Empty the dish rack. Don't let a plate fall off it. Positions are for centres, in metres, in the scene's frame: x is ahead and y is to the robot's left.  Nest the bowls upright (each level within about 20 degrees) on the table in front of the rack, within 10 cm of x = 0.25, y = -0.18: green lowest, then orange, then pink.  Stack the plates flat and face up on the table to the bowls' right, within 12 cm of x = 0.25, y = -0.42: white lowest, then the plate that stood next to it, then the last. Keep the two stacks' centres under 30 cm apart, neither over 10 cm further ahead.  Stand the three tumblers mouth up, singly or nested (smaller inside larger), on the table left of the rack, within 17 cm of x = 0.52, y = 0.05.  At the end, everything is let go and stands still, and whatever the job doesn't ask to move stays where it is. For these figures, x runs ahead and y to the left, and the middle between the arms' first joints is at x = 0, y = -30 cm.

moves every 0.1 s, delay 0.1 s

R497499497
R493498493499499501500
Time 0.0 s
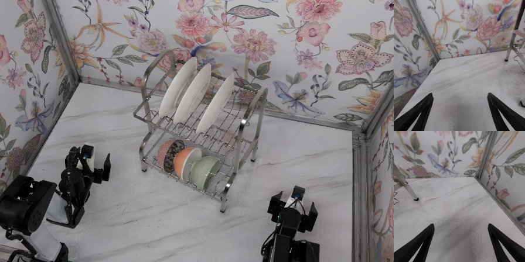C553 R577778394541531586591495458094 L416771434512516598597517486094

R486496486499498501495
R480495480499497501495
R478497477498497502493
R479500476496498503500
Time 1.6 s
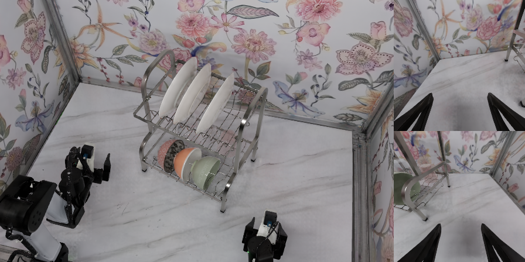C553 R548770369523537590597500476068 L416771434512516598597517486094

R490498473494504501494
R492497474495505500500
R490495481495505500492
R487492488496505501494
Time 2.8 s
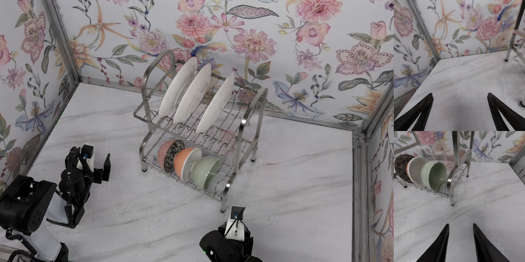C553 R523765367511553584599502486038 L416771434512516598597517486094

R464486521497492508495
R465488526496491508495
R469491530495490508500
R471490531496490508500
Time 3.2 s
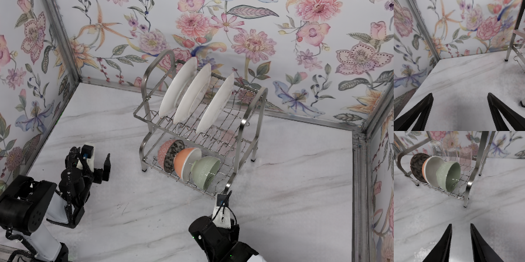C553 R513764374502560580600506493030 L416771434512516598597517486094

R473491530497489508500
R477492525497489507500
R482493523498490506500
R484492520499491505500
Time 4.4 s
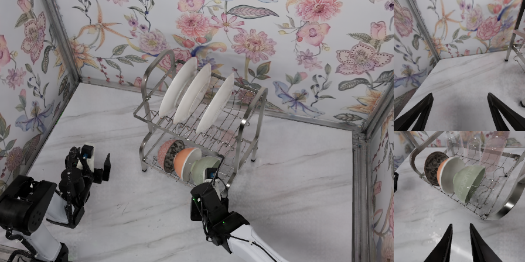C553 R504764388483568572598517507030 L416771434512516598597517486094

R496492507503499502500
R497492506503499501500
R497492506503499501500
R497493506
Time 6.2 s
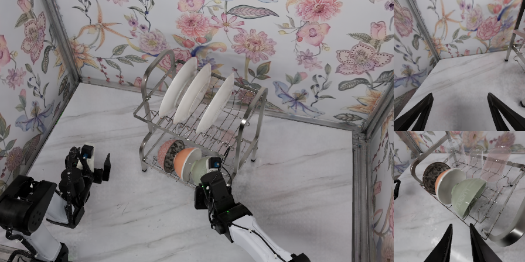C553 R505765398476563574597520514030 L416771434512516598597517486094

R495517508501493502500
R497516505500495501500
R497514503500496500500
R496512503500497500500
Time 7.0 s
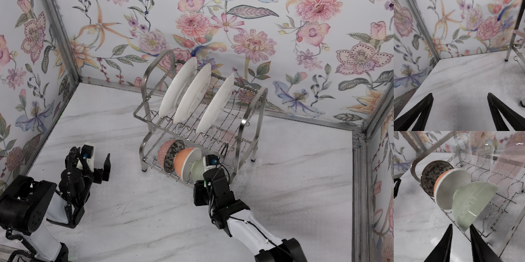C553 R503770403471562573596521520030 L416771434512516598597517486094

R499507501
R499503500
R499502499
R499503498
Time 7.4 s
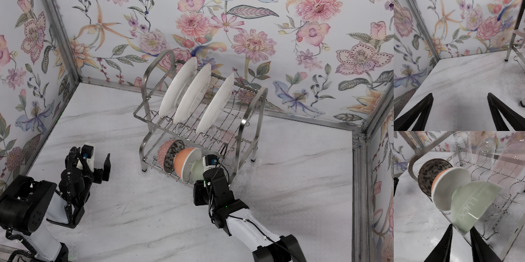C553 R503771404471562573596521520030 L416771434512516598597517486094

R499503498
R500503498
R500504498
R500504498
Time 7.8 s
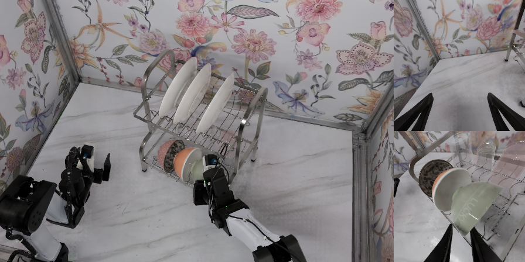C553 R502771404470562573595522520030 L416771434512516598597517486094

R500504498
R501504498
R501504498
R501504498
R501503499
hold
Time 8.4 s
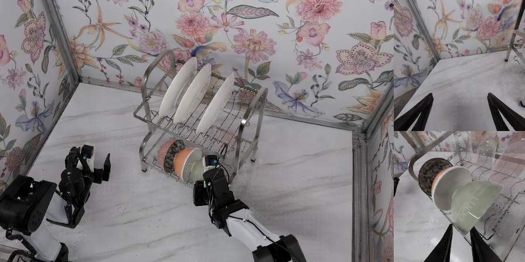C553 R503772404471562572596522520029 L416771434512516598597517486094

hold
R500500500500500500471
R500500500500500500471
R502500501500500500484
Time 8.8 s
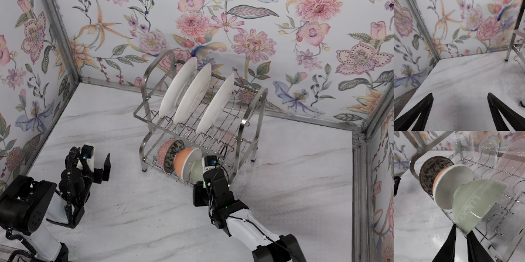C553 R502772403469562572595523521017 L416771434512516598597517486094

R502499501500501499484
R502499501500501499484
R502499501501501500490
R501498502502501502490
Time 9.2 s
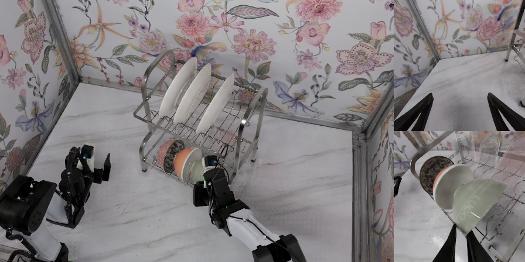C553 R502772403468562571595524522016 L416771434512516598597517486094

R499496503504501505490
R497495504506501508490
R496493505507501511490
R495491506508501513490
R494489506508501515490
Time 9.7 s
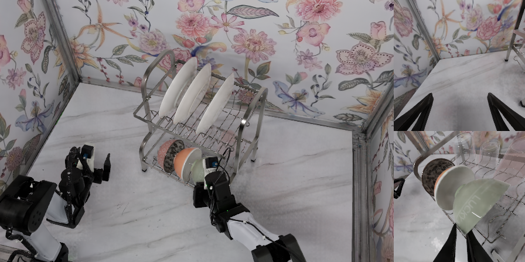C553 R501772404465557575593527523015 L416771434512516598597517486094

R493488506508501516490
R492487507508501516490
R491485508508501517490
R491485508508500517490
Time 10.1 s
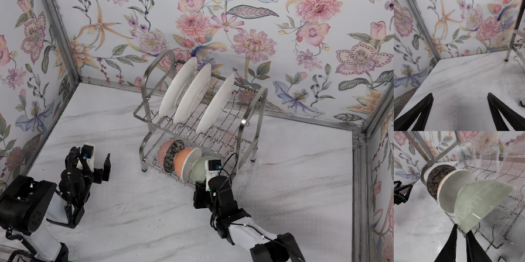C553 R500772404461548578591535524013 L416771434512516598597517486094

R490484508509500517490
R490484508509500518490
R490483507509500518490
R491481506508499516489
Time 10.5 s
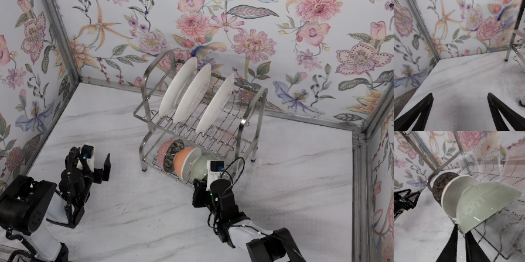C553 R498770406456537582586544526010 L416771434512516598597517486094

R493478503507499513490
R494473502505499510491
R494468502504499508491
R495469501504499507491
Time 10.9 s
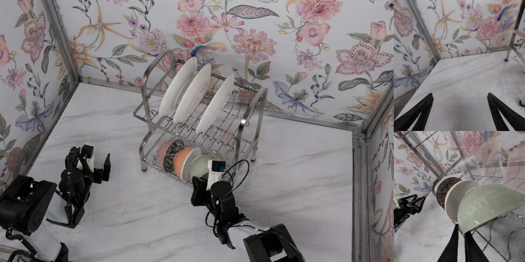C553 R498769407454533583583548527009 L416771434512516598597517486094

R495470501504499507492
R495471501505498506492
R495472502505498506492
R495472502505498505492
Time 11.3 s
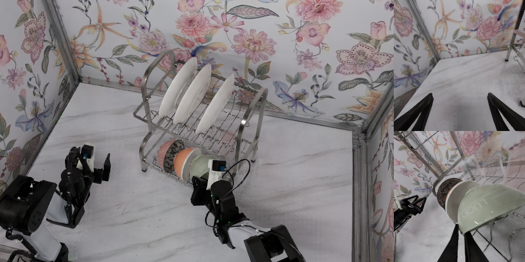C553 R498768407454534582583550526009 L416771434512516598597517486094

R496472502505498505492
R496474502506499505492
R497476503506499504492
R499489504503500502495
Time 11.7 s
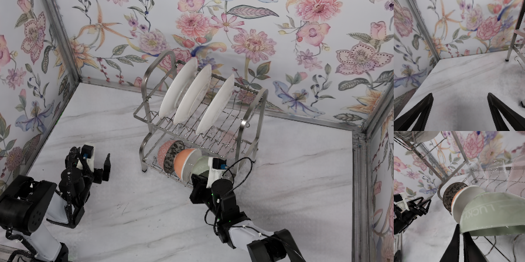C553 R497763406453530583581552527006 L416771434512516598597517486094

R498494504503499501495
R498495504503499500495
R498496503
R498497502
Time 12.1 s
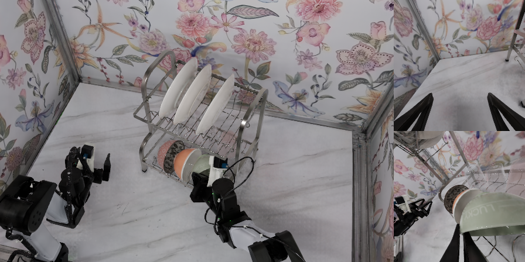C553 R497762407452529583580553528006 L416771434512516598597517486094

R498498502
R498499502
hold
hold
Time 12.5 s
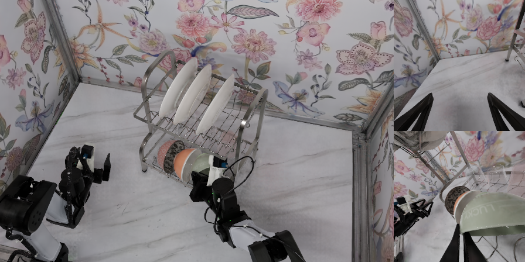C553 R497762407452528583580552529006 L416771434512516598597517486094

hold
hold
hold
hold
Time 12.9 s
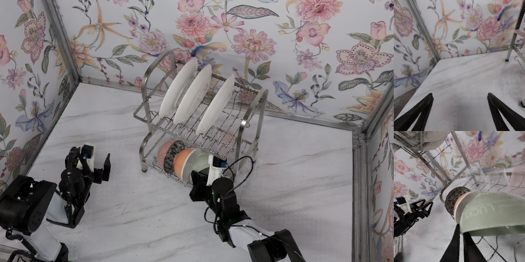C553 R497761408452527583580552529006 L416771434512516598597517486094

hold
R500499498502502497495
R500496498504504494495
R499492495507506489495
R498487492510508484495
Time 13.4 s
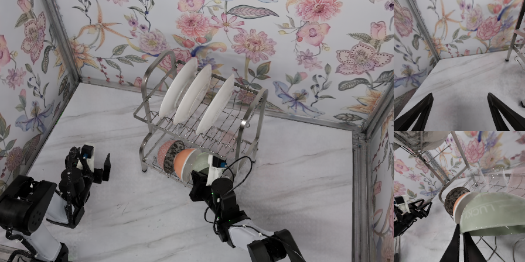C553 R496762408454528585583548529006 L416771434512516598597517486094

R490484481509504482495
R486482472507500480495
R490487474503500483495
R489496472499496481495
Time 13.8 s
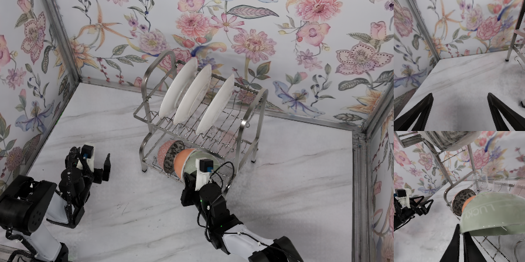C553 R489755401456524586588531536006 L416771434512516598597517486094

R487503470496494479495
R491506474495495482495
R492507476495492481495
R496510479495491479495
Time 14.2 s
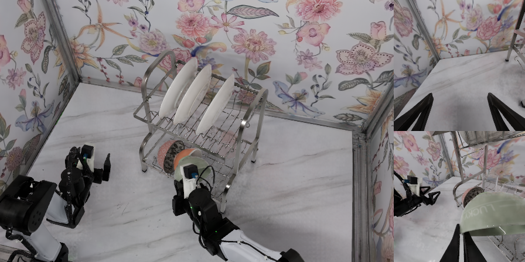C553 R483753394453531582588518544006 L416771434512516598597517486094

R497514480495489475495
R496515479495486474495
R497516479494484474495
R498517479494483474495
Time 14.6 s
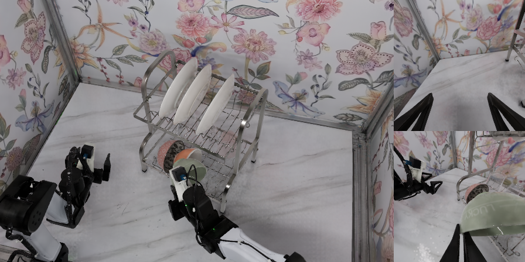C553 R481755391451543576584501554006 L416771434512516598597517486094

R499518479494483474495
R498519478493482474495
R498522477493482473495
R498525477492482472495
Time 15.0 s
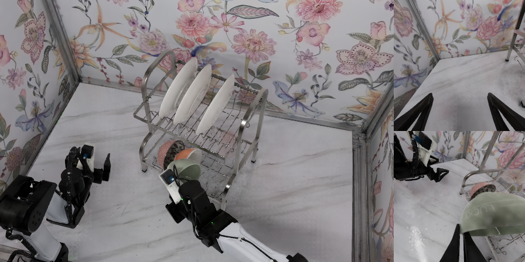C553 R480755388450554568573484566006 L416771434512516598597517486094

R499528476491482471495
R501530475491483471495
R503529475491483471495
R504527475491483471495
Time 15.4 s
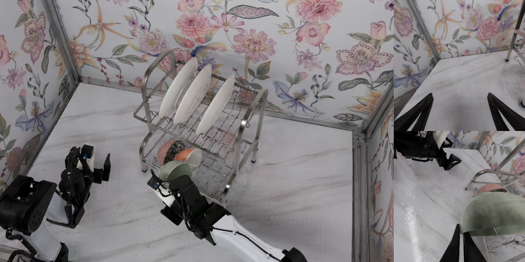C553 R476759385453566558555471578005 L416771434512516598597517486094

R506526476491483471495
R508526477491484471495
R510526477491484470495
R512527478491484470495
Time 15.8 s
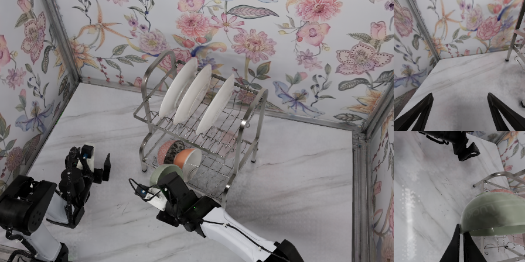C553 R473761382459577549533463587005 L416771434512516598597517486094

R515526479491484469495
R517526480491485469495
R519525481492485468495
R521524481492485468495
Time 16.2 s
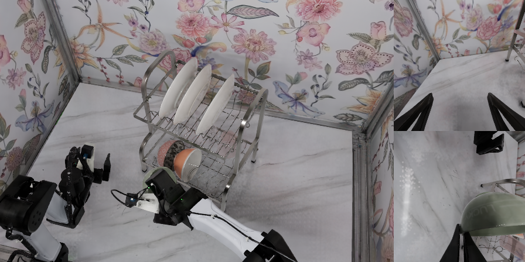C553 R472765382469586541510460591005 L416771434512516598597517486094

R523524480491485467495
R524523481491485467495
R525523480491485466495
R527522479491485465495
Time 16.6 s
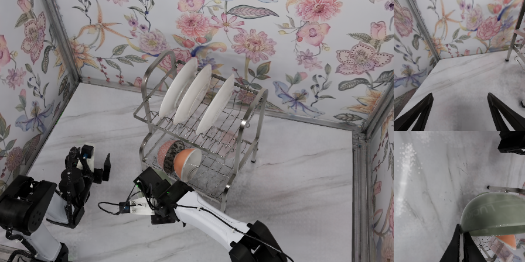C553 R471768382481591536487461591005 L416771434512516598597517486094

R528521479491485465495
R529520479491485464495
R531519479491485464495
R532518479491485463495
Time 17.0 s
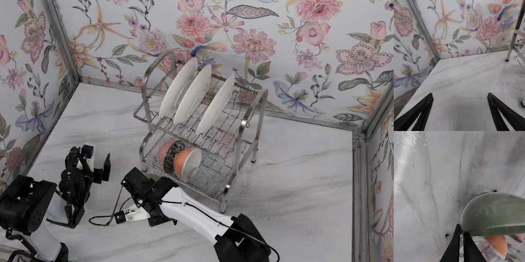C553 R469772382495594534464467587005 L416771434512516598597517486094

R534517479491485463495
R535515479491485462495
R536516480492486464495
R537516480492489467495
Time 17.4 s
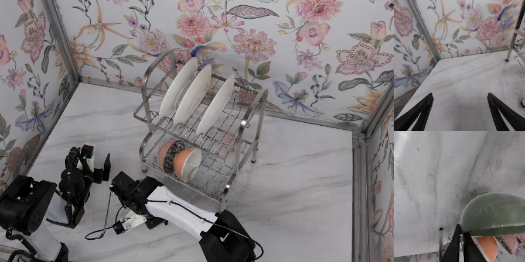C553 R469776381510594533445478580006 L416771434512516598597517486094

R537513480493493472495
R536510481493496476495
R534508482494498479495
R533509482494499481495
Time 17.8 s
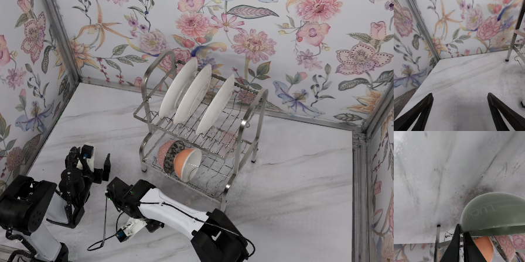C553 R470779381516593533438484576006 L416771434512516598597517486094

R533512482494500481495
R532514481494500481495
R532514481494500481495
R533513480493500482495
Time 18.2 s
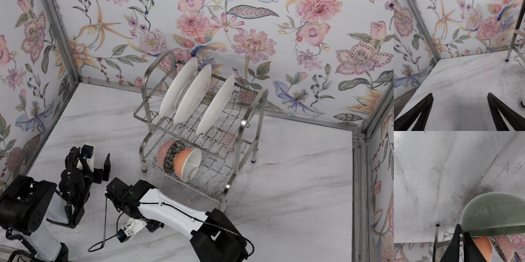C553 R469780381517593534437484576006 L416771434512516598597517486094

R534511480493501482495
R534510480493501482495
R534509480493501482495
R534509480493501482495
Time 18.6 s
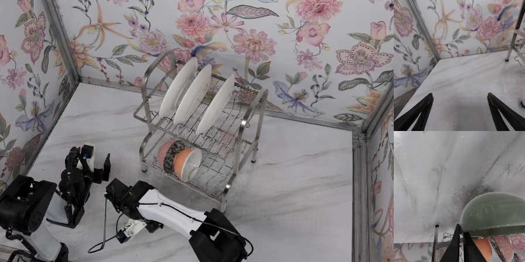C553 R470780381517592534436484575006 L416771434512516598597517486094

R533508481493501483495
R529505482494501485495
R524502485494501488495
R518499488495501491495
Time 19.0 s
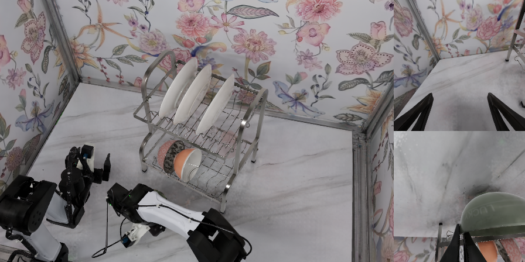C553 R474783379525591532435491576006 L416771434512516598597517486094

R515498490496501493495
R511499493497501495495
R508499495497500497495
R504499496
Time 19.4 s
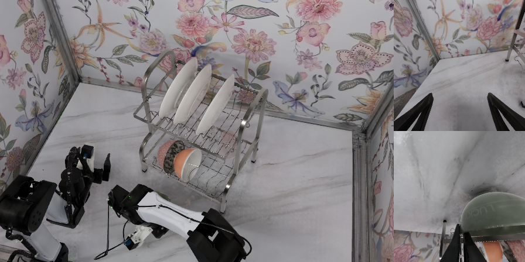C553 R477782377530591530436496576005 L416771434512516598597517486094

R502499498
hold
hold
hold
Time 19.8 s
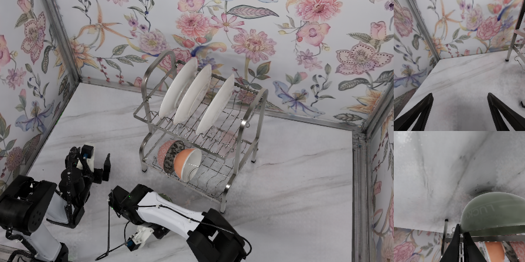C553 R478782377531591529436498577005 L416771434512516598597517486094

hold
R499501500
R499503500
R499505500
R499507500
R498507501
R497506501
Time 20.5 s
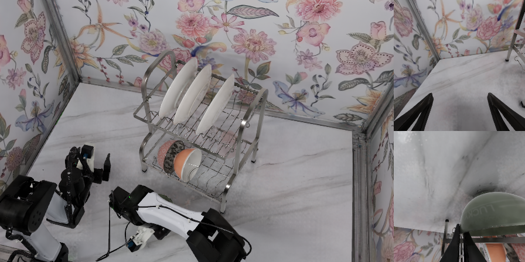C553 R478783376532590528435499576005 L416771434512516598597517486094

R497505502501500501514
R497504501500500501512
R498504501500500501510
R498504501
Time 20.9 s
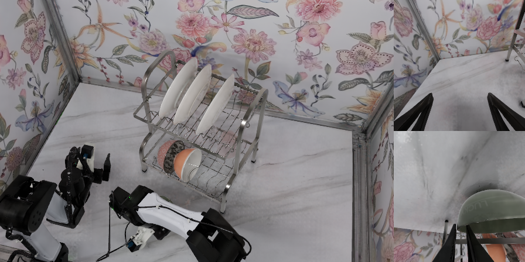C553 R478783376531590529435498576017 L416771434512516598597517486094

R498504501
R498504500
R498497499
R497491498
R496482498500503503500
R496474498501505505500
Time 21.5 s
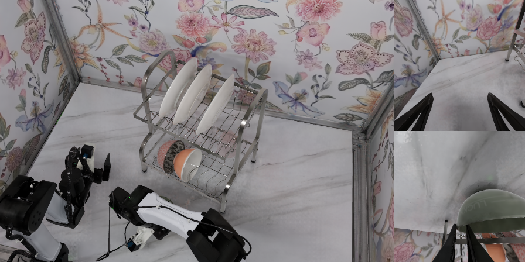C553 R478782377531591529436497576017 L416771434512516598597517486094

R498475499501509510500
R501478499501513514500
R502480500502517519500
R504481503503519522500
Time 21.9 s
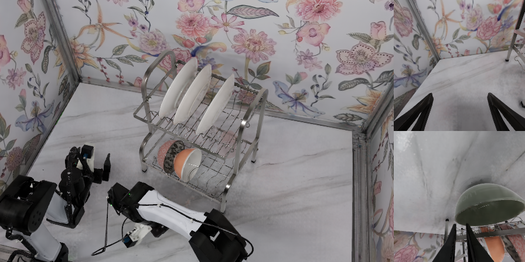C553 R477778377525592528443491581017 L416771434512516598597517486094

R504484505504521523500
R501486506504521524500
R498487507504521524500
R496487507504520525500
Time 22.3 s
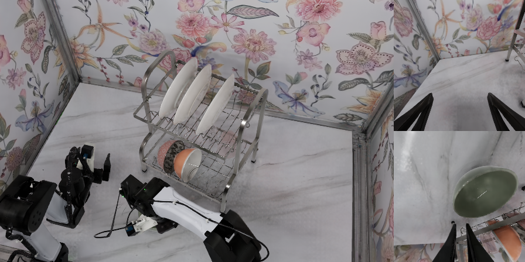C553 R480776378515595527462480590017 L416771434512516598597517486094

R496486508505521526505
R496485508505521526505
R495484510506521527500
R494483511506521527500
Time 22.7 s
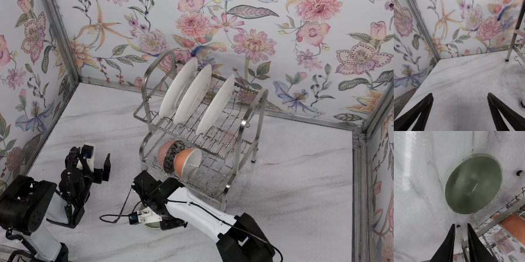C553 R482775379503595530485471595021 L416771434512516598597517486094

R494484511506521527500
R492483512506520527500
R492482513506520528500
R492481514507520528500
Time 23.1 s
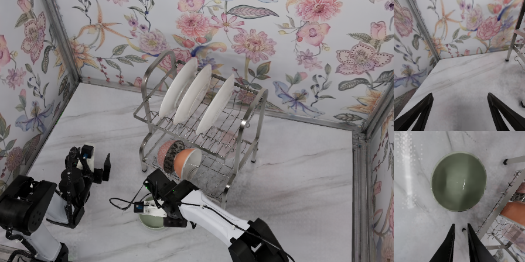C553 R484774381492594534510467594021 L416771434512516598597517486094

R492480514507521528500
R491479514508521529500
R491478515508521529505
R492477516508521529505
